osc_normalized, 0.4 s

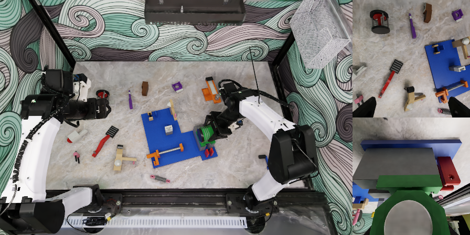R 260 -139 109, -14 48 -86, -96 -28 0, 58. L 281 279 254, 46 -18 -87, 0 -98 21, 94. Camera -90 0 890, 48 -1 -88, 0 -100 1

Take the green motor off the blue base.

[0.128, 0.027, 0.023, 0.046, -0.110, 0.000, 0.65, 0.000, 0.000, 0.000, 0.000, 0.000, 0.000, -1.00]
